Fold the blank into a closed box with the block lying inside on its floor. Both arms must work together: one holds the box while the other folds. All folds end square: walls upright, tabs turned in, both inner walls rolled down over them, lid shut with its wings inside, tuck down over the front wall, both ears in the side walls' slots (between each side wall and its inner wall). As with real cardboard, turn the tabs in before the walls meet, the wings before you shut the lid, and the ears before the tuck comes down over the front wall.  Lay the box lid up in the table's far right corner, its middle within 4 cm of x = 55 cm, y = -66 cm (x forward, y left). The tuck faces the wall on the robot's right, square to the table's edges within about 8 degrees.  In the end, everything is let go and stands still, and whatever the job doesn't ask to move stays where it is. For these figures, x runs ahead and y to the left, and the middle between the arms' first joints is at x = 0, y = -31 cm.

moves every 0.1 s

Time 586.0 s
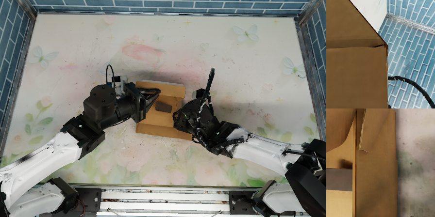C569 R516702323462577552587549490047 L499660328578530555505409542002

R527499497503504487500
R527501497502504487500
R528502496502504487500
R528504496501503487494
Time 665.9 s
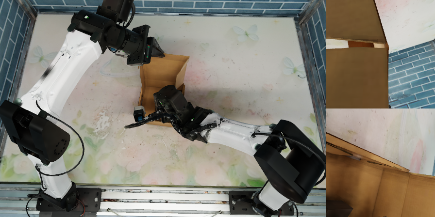C569 R495692338457564563483425564000 L502651352572568511511474596002

R509487503507508499507
R514478502512513498508
R517471501516517499500
R519468500519520499510
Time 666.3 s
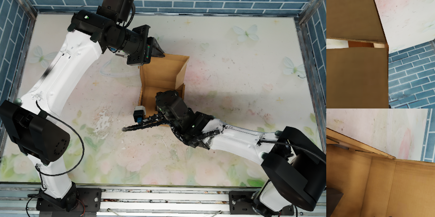C569 R498688338464559572486420558009 L502651352572568511511474596002

R520468500520522498508
R520469501521523498511
R521468501521524498508
R521466502521525499513
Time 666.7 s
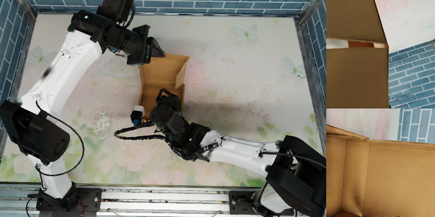C569 R501678335482542589493409541025 L502651352572568511511474596002

R520463502521526499510
R518460504522526499514
R515458506522525499510
R509464509520523499511
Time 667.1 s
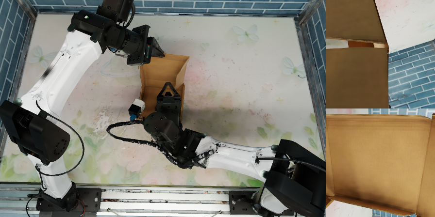C569 R505668335499525597498403525041 L502651352572568511511474596002

R504474510517520498507
R500487513511514497500
R498495516507509498500
R497497519504506499500
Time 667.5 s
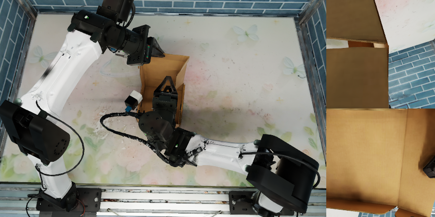C569 R505663337513512599500401512047 L502651352572568511511474596002

R497498520502504499500
R498500520501503498500
R498502515
R498505513
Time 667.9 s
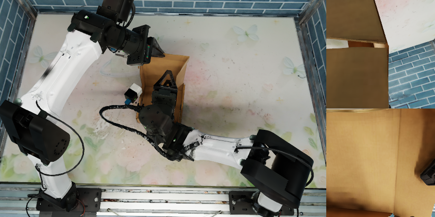C569 R505662342516509598501400509047 L502651352572568511511474596002

R498506513
R499506515
R498506516
R497506514
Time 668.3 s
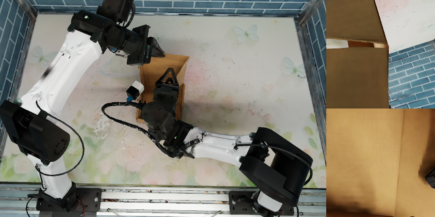C569 R507662344517509598500400509047 L502651352572568511511474596002

R495505511
R494505509
R494505508
R494505508
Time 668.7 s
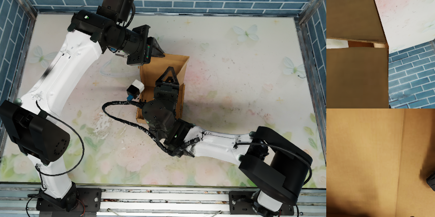C569 R507662345516509598500400509047 L502651352572569511511474596002

R495506507
R495505507
R496505506
R498503504
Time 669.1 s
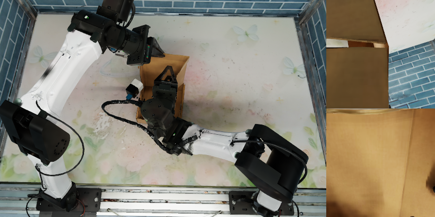C569 R506663346516510598499401510047 L502651352572569511511474596002

R499501501
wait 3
R506500499
R511500498
R516500497
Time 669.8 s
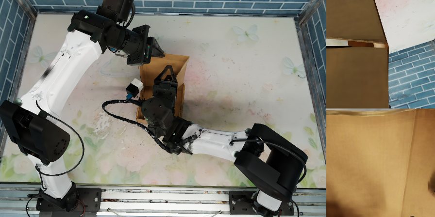C569 R506664347516510598498401510047 L502651352572569511511474596002

R519500495
R515495495
R513491495
R513491495501500503500
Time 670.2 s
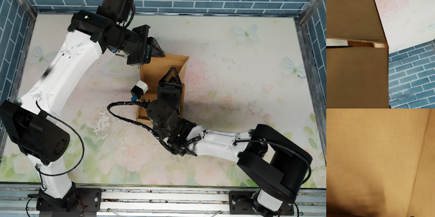C569 R509665346516510598497401511047 L502651352572569511511474596002

R514493494
R516493495
R516494495
R516495495
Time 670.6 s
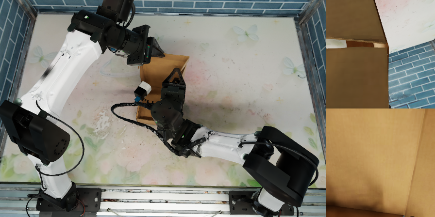C569 R512665345515511598497401511047 L502651352572569511511474596002

R513495495
R511494497
R509494497
R509494497
R509494497
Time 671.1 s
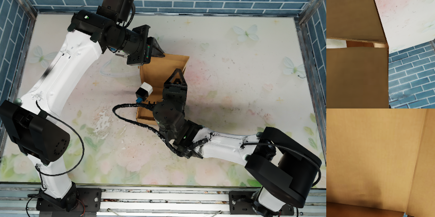C569 R513665345515511598497401512047 L502651352572569511511474596002

R509494497
R507494498
R504496499
R502499499
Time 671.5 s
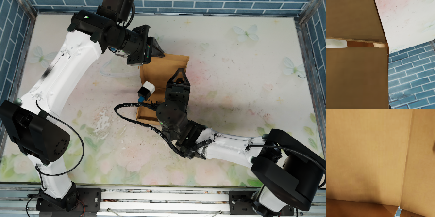C569 R514663344515510598499401510047 L502651352572569511511474596002

R502502499
R501502499
R501501500
hold
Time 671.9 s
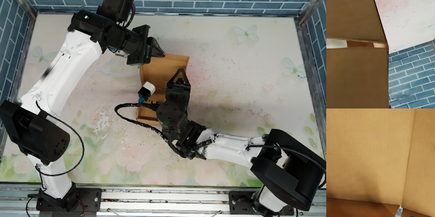C569 R515664344515510598499401510047 L502651352572569511511474596002

hold
R503500500501501502500
R504500499501501505500
R504500499501501505500
R503499500501501504500
R502498501
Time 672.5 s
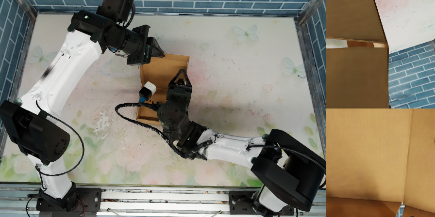C569 R515664344516510598503401510047 L502651352572569511511474596002

R501499501
R501499500
hold
hold
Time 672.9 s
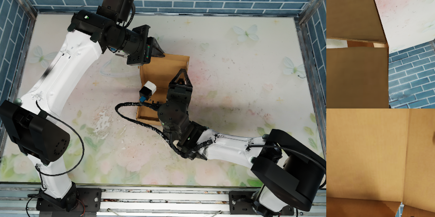C569 R516664344516510598504401509047 L502651352572569511511474596002

R499500494
R498500488
R496501479
R494502472
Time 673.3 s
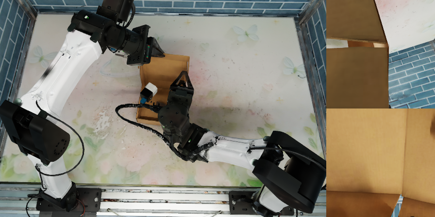C569 R516664341517509598505400509047 L502651352572569511511474596002

R492506464499499499492
R493511461499499499492
R495522464494498502490
R496531468489497506494
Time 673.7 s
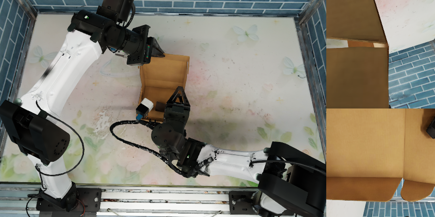C569 R513666330514511598508401510037 L502651352572569511511474596002

R498532472484495510490
R499532473481494512493
R494529473479492514490
R489527473477491515493
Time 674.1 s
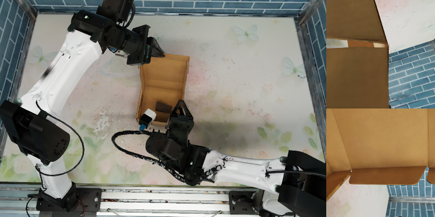C569 R514673323508526596521405524024 L502651352572569511511474596002

R486526473477490515490
R485525472476490515493
R485525472476490515490
R484525473476490515493
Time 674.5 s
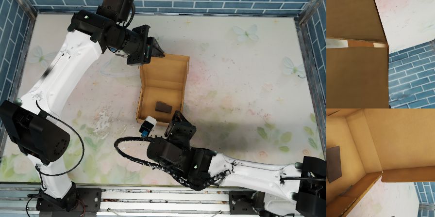C569 R511678317494544590535417543012 L502651352572569511511474596002

R484526474477489514493
R485528475477489514500
R486536478478489512500
R486541481478490512500
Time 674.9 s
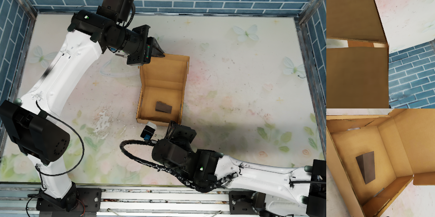C569 R508685311480557579543432560005 L502651352572569511511474596002

R485544485480490512500
R484543489481491513500
R485533491486492509500
R489528494489493507495
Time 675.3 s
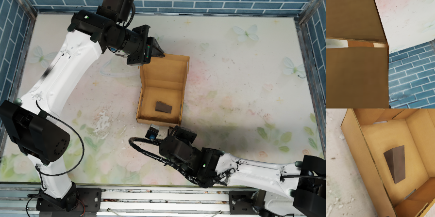C569 R507695310470566569547447571002 L502651352572569511511474596002

R494523498491493506495
R497523503493494504500
R496522505495495501500
R492517503497494500500
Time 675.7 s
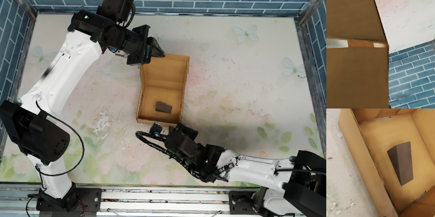C569 R508699312466567566550453573000 L502651352572569511511474596002

R494515501497494499500
R498514500498494498500
R501516499498495497500
R502518497497495497500
